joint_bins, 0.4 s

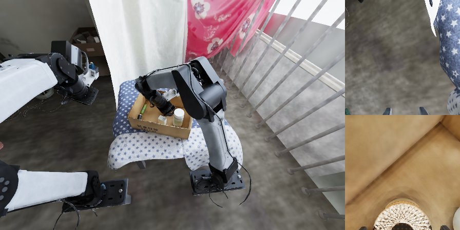R joints 36 124 90 -60 30 98, 364 -68 54, 25 -44 -87, -87 -49 0, 68. L joints 1 79 66 -50 -15 24, 329 282 192, 43 28 -86, -23 -88 -40, 27. Camera -65 -17 580, 59 -10 -80, -11 -99 4

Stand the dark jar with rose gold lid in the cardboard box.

128 128 128 128 128 128 184 128 128 128 128 128 128 72
